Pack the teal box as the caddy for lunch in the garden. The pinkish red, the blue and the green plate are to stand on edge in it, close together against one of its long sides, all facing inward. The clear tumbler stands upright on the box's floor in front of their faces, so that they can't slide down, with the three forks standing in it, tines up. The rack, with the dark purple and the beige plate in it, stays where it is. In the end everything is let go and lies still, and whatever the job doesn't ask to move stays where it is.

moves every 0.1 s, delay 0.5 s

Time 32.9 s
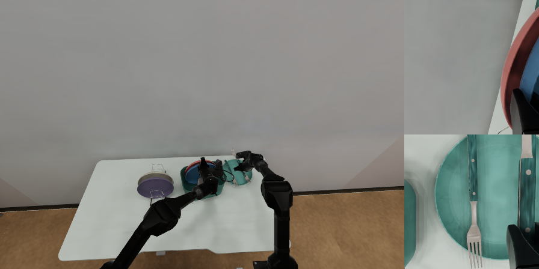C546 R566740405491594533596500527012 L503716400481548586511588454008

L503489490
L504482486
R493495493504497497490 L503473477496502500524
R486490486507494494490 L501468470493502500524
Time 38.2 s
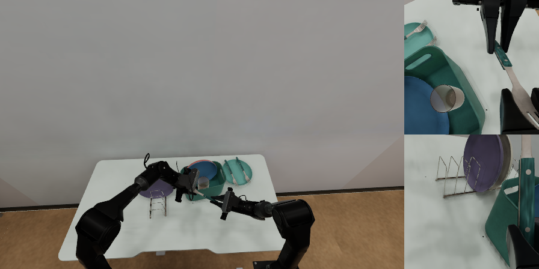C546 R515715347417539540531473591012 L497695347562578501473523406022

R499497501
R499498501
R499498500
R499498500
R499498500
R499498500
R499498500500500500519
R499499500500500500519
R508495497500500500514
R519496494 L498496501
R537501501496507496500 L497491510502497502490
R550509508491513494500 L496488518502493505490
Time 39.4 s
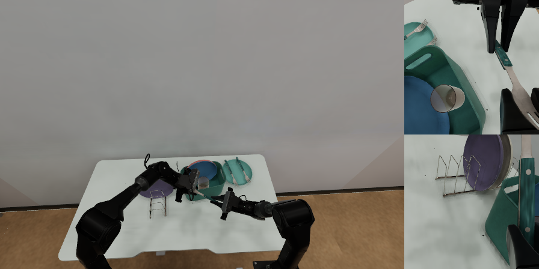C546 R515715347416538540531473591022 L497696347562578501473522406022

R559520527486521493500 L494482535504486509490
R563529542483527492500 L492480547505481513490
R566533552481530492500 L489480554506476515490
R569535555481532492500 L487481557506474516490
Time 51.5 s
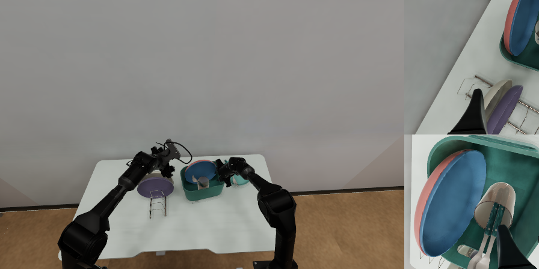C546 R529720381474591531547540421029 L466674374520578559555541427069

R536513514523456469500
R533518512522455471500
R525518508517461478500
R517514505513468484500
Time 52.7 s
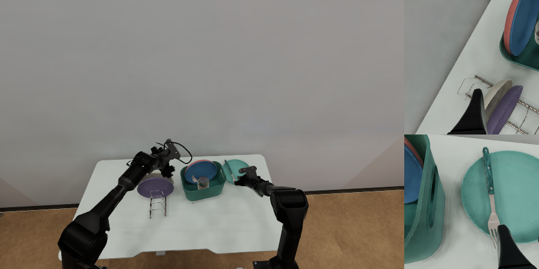C546 R561733389482571568597501525030 L466674374520578559555541427069

R499498501
R499498501
R499499501
R499498502
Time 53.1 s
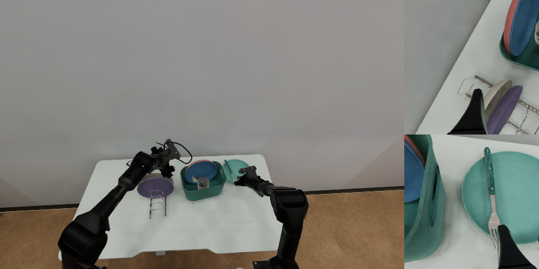C546 R561733389481571568597501526030 L466674374520578559555541427069

R499498501
R499499501
R498505510500500501505
R496512519500501502505
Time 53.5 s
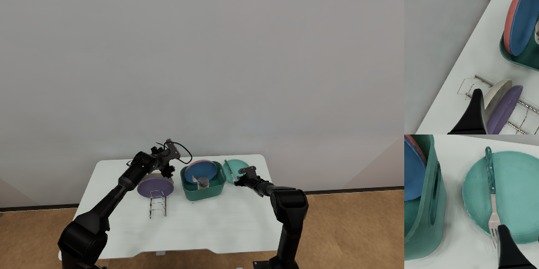C546 R561733389481571567596500527030 L466674374520578559555541427069

R497523537501501504500
R499532548502502505500
R493538543501501505500
R487541532499500503500
R486536518
R487530510498500502500
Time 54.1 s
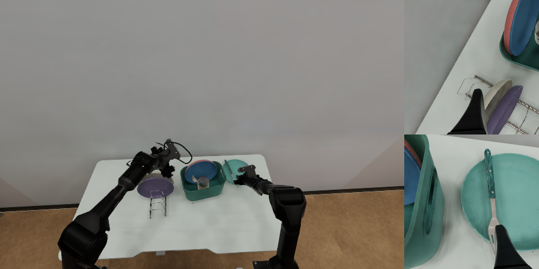C546 R561739397480571568597502526034 L466674374520578559555541427069

R491524505
R494520504
R497512503
R498504502
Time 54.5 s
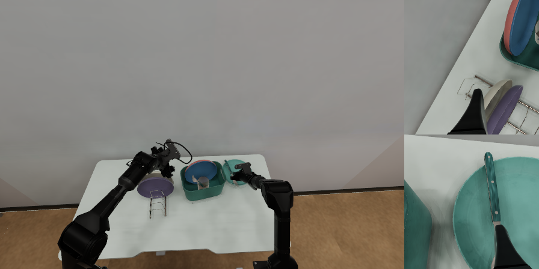C546 R558751406478571567597505525034 L466674374520578559555541427069

R499499502
R499498502
R499498502
R499498502
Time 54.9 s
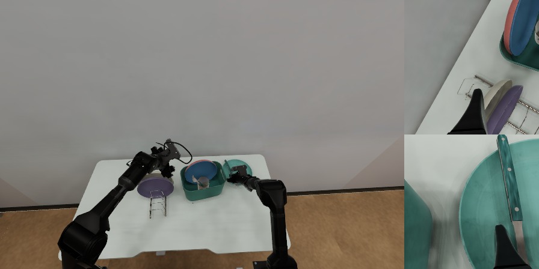C546 R555759407478572566597507525034 L466674374520578559555541427069

hold
hold
hold
hold
R500500500500500500466
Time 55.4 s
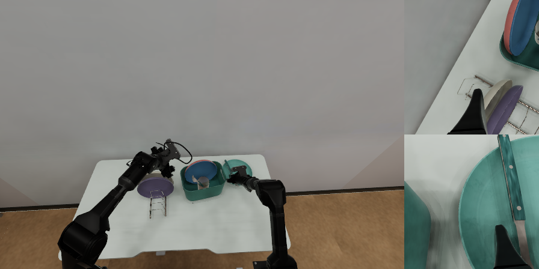C546 R555759407478571566597507525034 L466674374520578559555541427069

R500500500500500500466
R500500500500500500480
R500500500500500500492
R500500500500500500492
R500500500500500500492
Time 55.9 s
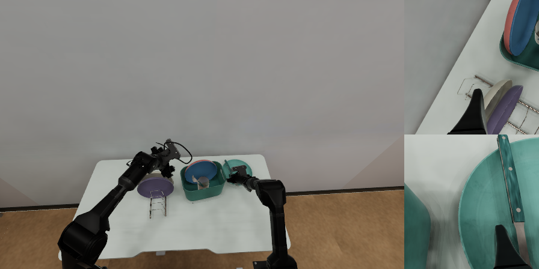C546 R555758407478571567597507525020 L466674374520578559555541427069

R501488500
R502477501
R502461501500503501492
R503451500500506502492
R494440496498518510492
R483433492495529518492
R470431484490538527492
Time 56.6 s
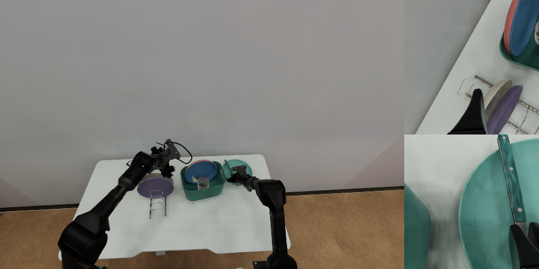C546 R555756408477571567596507525009 L466674374520578559555541427069

R464433478487543533493
R460441472481543537492
R456446470477541539493
R451452468473538540493
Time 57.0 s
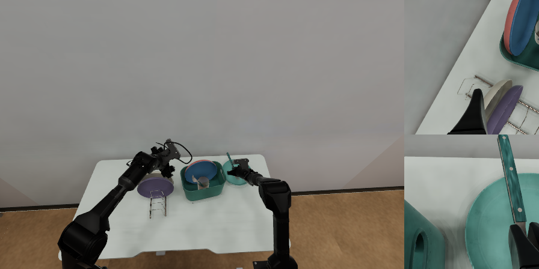C546 R553737409482569570598514511009 L466674374520578559555541427069

R448456466470535540493
R446462466467531539493
R445465467465529539493
R446469468463527539493
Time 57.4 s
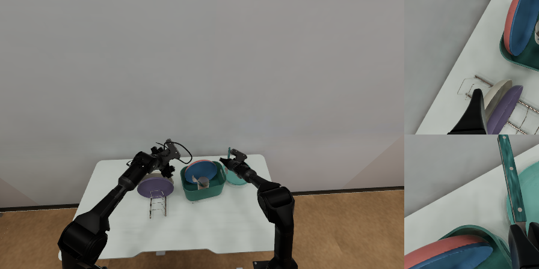C546 R538715402488575565580545462009 L466674374520578559555541427069

R447475469461527539493
R454495473464523534493
R460512478468520529493
R476525486479512517493
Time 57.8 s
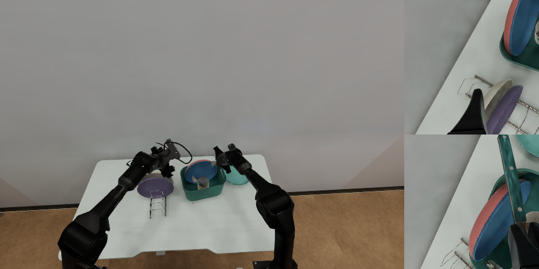C546 R520700393474586544536551422009 L466674374520578559555541427069

R489530491487507508493
R498523495494503502493
R501513497497502501493
R501506498
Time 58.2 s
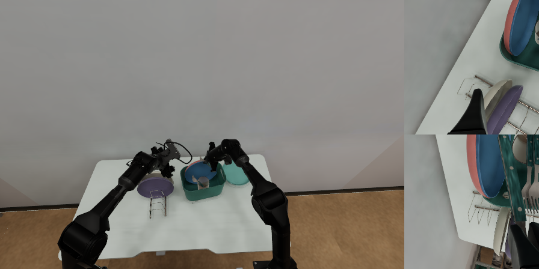C546 R503695385448583521494520402009 L466674374520578559555541427069

R501504498
R501504497
R502504497
R501503497
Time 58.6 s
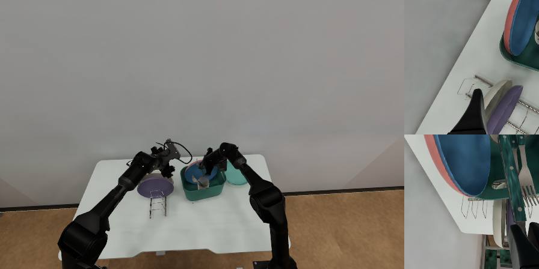C546 R501700383445582517489513402009 L466674374520578559555541427069

R501502498
hold
hold
hold
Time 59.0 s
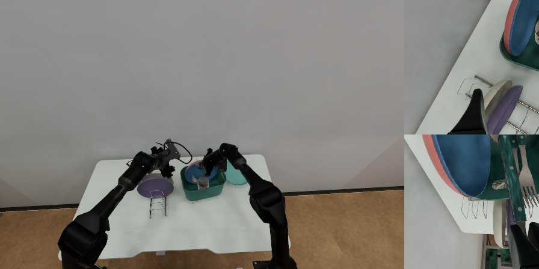C546 R501701383445582517489513401009 L466674374520578559555541427069

hold
R501509501
R501519502499500502493
R502530505
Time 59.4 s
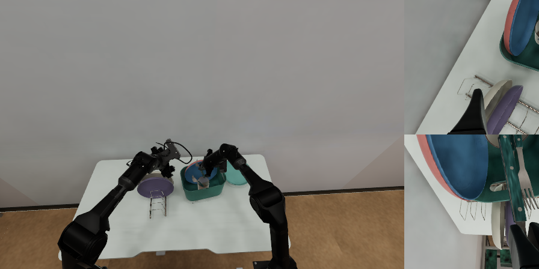C546 R501702383445582516489512401009 L466674374520578559555541427069

R504537508498501503493
R506540509499502502493
R506540508
R505538508
R505537507
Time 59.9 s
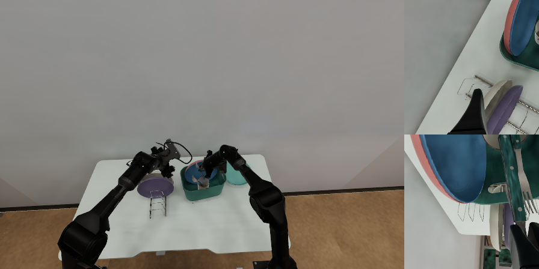C546 R501707382443581515490511401009 L466674374520578559555541427069

R506532506
R506528505
R505518504500501500523
R504510503499501500523
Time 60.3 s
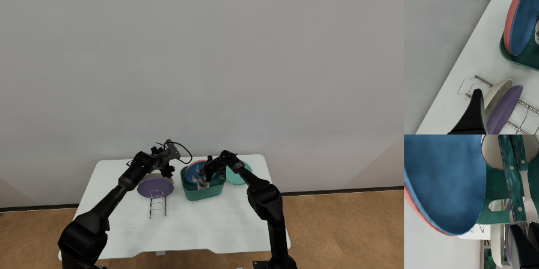C546 R502720383442580514489510401009 L466674374520578559555541427069

R503505502499501500517
R504504502
R503504502
R503504502
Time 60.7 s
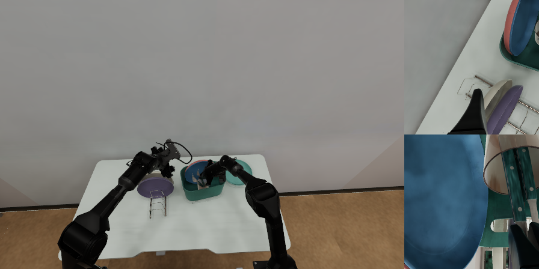C546 R502727384442580515489510401013 L466674374520578559555541427069

R503503502
R502502502
hold
hold
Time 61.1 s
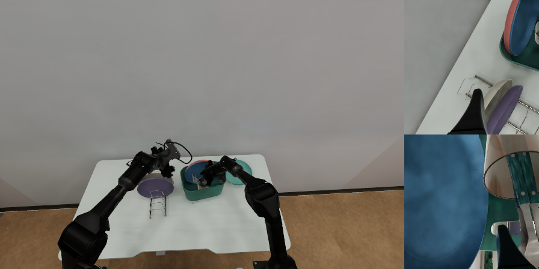C546 R502727384442580515489510401030 L466674374520578559555541427069

hold
R499498501
hold
hold
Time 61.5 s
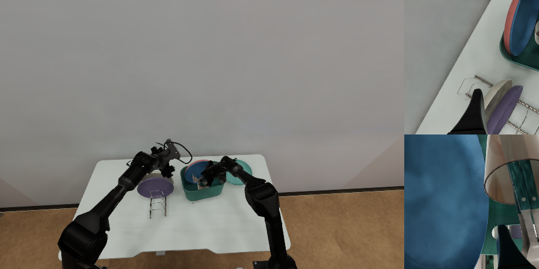C546 R503729384443581514488509401030 L466674374520578559555541427069

hold
hold
R506491498
R512482496
R526473492502500497510
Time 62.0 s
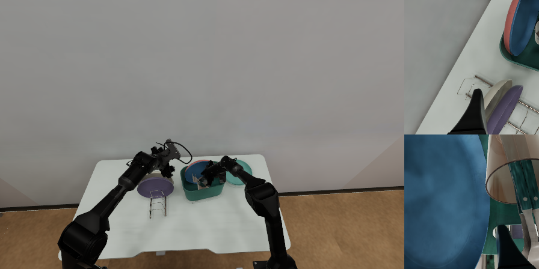C546 R503728385442580515488509401030 L466674374520578559555541427069

R537468487503501495510
R557479482507502486506
R573491480511504478500
R583509480515504472500
R587519485518505469500
R585531492520503469500
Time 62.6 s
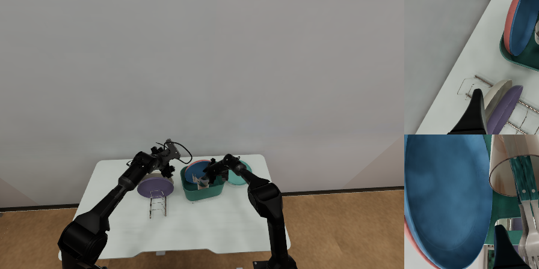C546 R509721385443580518487513402039 L466674374520578559555541427069

R582538496521502470500
R571542501520499475500
R560543503520497480500
R541534504515496486500
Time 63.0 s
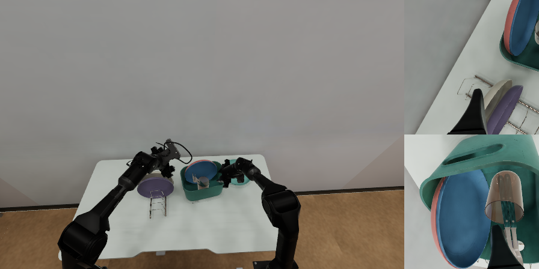C546 R534721379466589532488529405040 L466674374520578559555541427069

R526527502510496491500
R511514501505497496500
R504506499502498498500
R501503498
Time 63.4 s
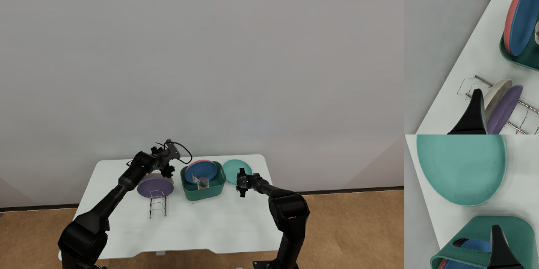C546 R560736379493584554499554416040 L466674374520578559555541427069

R500503497
R500503497
R500503497
R500503497
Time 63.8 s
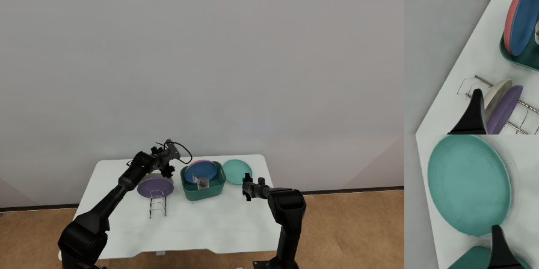C546 R565740380496581559503559419040 L466674374520578559555541427069

R500502497
hold
hold
hold
hold
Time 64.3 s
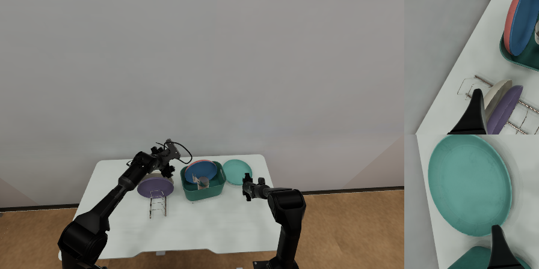C546 R565741380496581559503559419040 L466674374520578559555541427069

R500509507
R500519514499500500500
R500532522497500500500
R500539528497500500500
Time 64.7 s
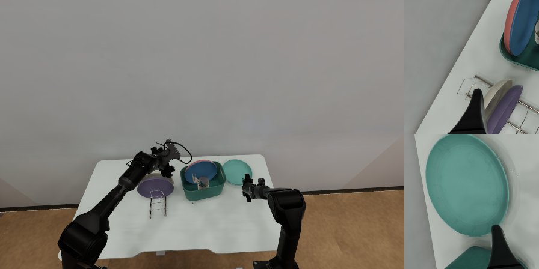C546 R565741380496581558504559419040 L466674374520578559555541427069

R500534526
R500527520498501501500
R500518518499501501491
R500514517499501501491
R501513514499501501479
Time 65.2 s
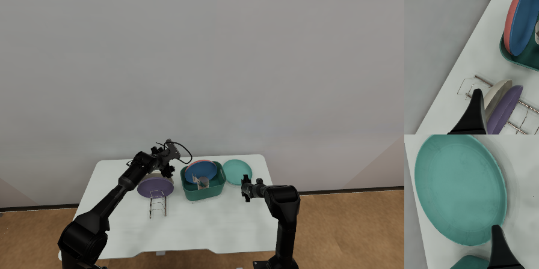C546 R565753385496584555506555417040 L466674374520578559555541427069

R501513512498501500483
R501508508498501500491
R501503505
R500500503
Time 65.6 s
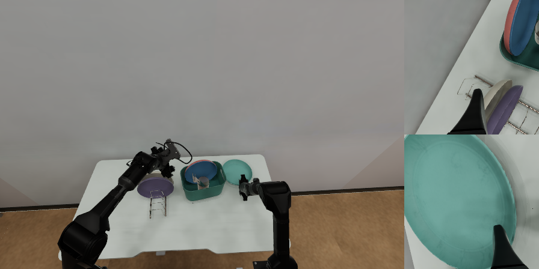C546 R564760389496584554506554416032 L466674374520578559555541427069

R500499503
R500499503
R500499502
R500499502
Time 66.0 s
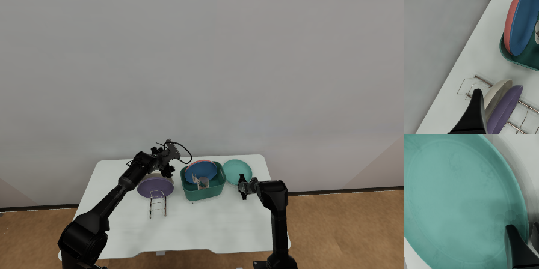C546 R564764391496585552506552415016 L466674374520578559555541427069

hold
hold
hold
hold
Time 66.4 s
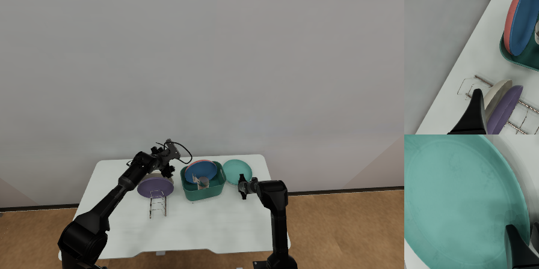C546 R564763392496585552506552415016 L466674374520578559555541427069

hold
R500500500500500500485
R500500500500500500485
hold
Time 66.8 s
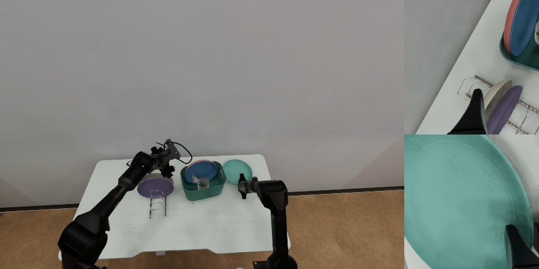C546 R564763392496585552505552415016 L466674374520578559555541427069

hold
hold
R500490500502500501497
R501479500505500501497
R503465501508499500497
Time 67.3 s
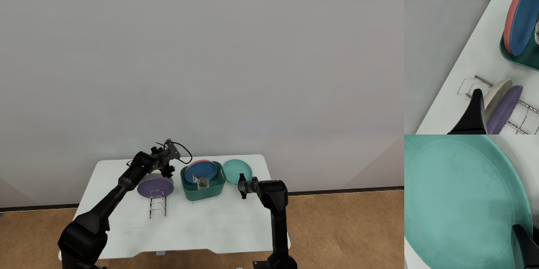C546 R564763392496585552506552415004 L466674374520578559555541427069

R506454505511498498497
R510435511518492494497
R513421513522487490497
R507411512525477482497
R498407510527469476497
R483415506526463469497
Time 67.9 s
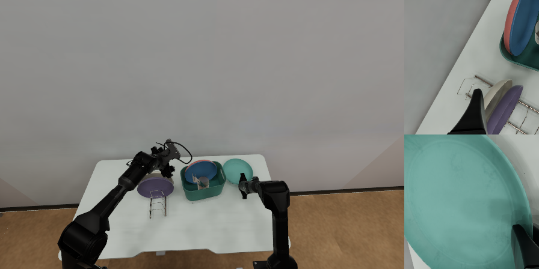C546 R565757391496583555505555417004 L466674374520578559555541427069

R472424502524460466497
R463437500522459463497
R456446498521458462497
R452454498521458461497
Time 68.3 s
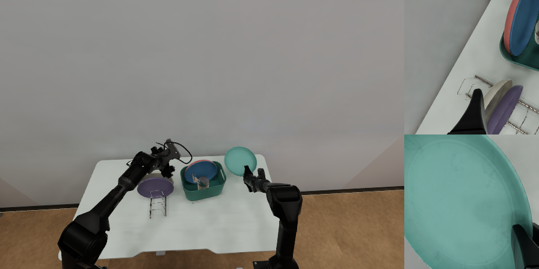C546 R568728396493567574535571439004 L466674374520578559555541427069

R449457498521459461497
R449459500523460460497
R449457502525461461497
R450457504528462461497
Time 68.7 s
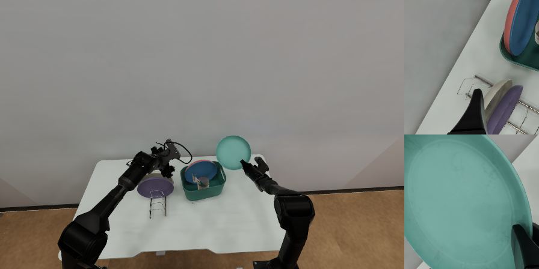C546 R559710397480554582579558481004 L466674374520578559555541427069

R451457504529463462497
R453458506530464462497
R456458507531465462497
R455472507529470461497
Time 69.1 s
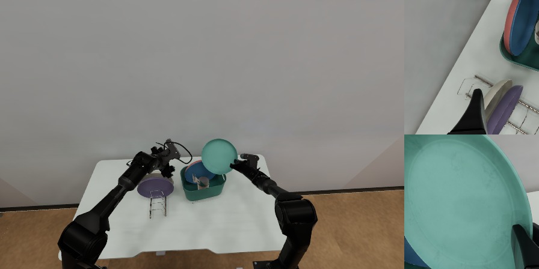C546 R545700397465547581594517530004 L466674374520578559555541427069

R453488507526474459497
R460504502517483467497
R470513499509491476497
R483509498504497488497
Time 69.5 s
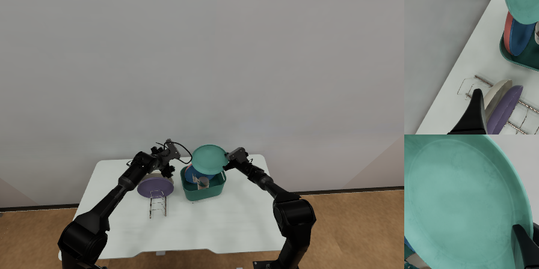C546 R533690399453540579576472559004 L466674374520578559555541427069

R492501500502499496497
R496495500
R496493500
R496493500
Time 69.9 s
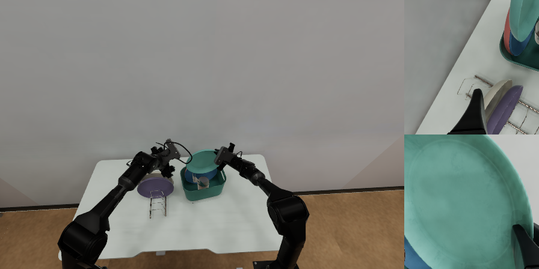C546 R520690400449541576541434563004 L466674374520578559555541427069

R496493500
R497494500
R497495499
R498496499
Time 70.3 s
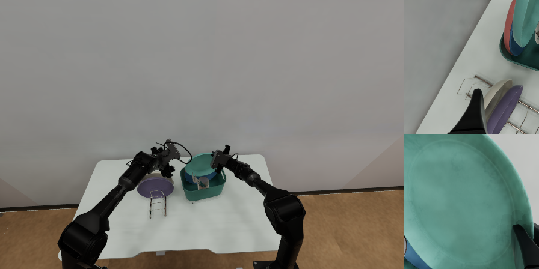C546 R519692400451543576537432563004 L466674374520578559555541427069

R498497499
R499497499
R499497499
R499497499
R499498500
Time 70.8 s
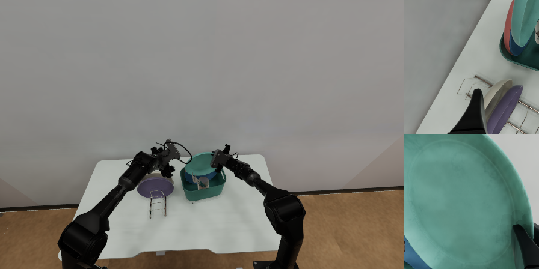C546 R519691400451542576538432562004 L466674374520578559555541427069

hold
hold
hold
R496506504501499497497
R493511508502497495497
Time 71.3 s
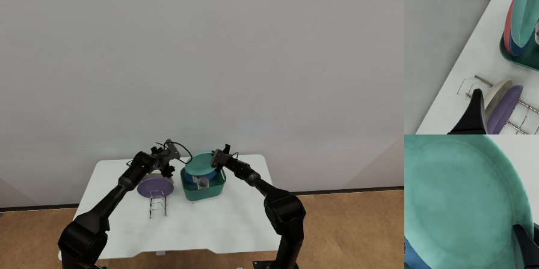C546 R519691400451542576539432562004 L466674374520578559555541427069

R492521508502497493497
R493530506501498492497
R494535503501499492497
R496535502500500491497
R498539500499501491497
R499543499498501490497
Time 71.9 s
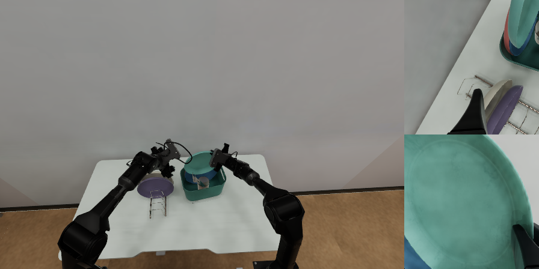C546 R517692401450541576535429561004 L466674374520578559555541427069

R500547499497501490497
R500549499496501490497
R500542498496501491497
R501535498496500493497
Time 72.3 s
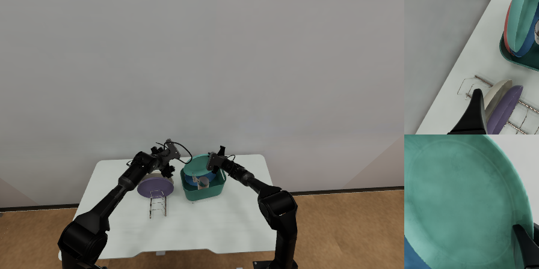C546 R514700402452543577530426560004 L466674374520578559555541427069

R502528498497500494497
R502525498497500495497
R502519498498500496497
R502514498498500497497
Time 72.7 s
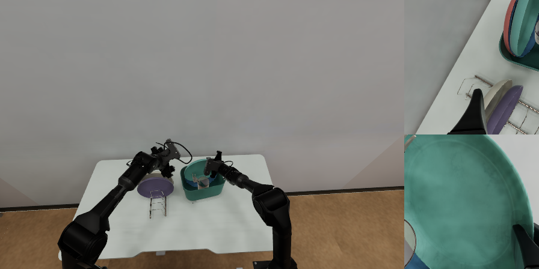C546 R512712402457548576523424561004 L466674374520578559555541427069

R502511498499499497497
R502510498
R502510498
R501510498
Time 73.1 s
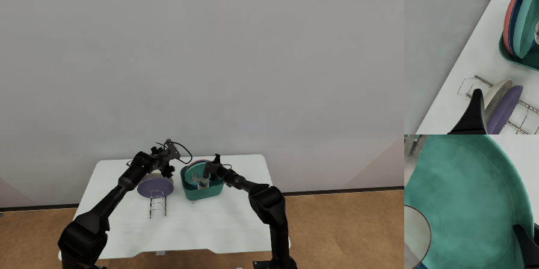C546 R513717402458551575521425562004 L466674374520578559555541427069

R501508498
R501505498
R501504498
R501503498
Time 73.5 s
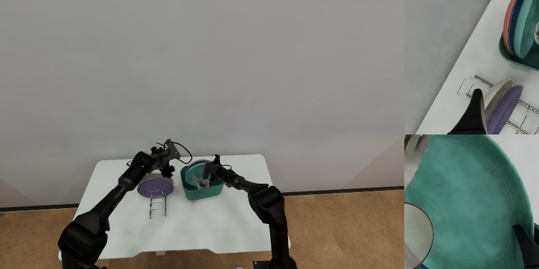C546 R512718402459551575520424562004 L466674374520578559555541427069

R501503498
R501503498
R500503499
R500503499
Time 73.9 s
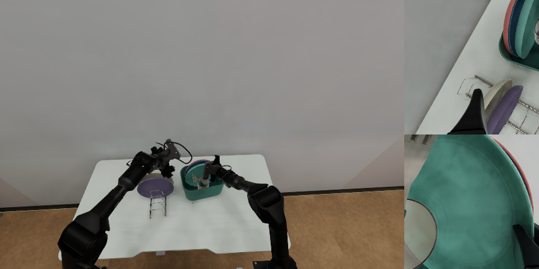C546 R512718402459552575519424562004 L466674374520578559555541427069

R501503499
R501502499
R501503499
R500502499
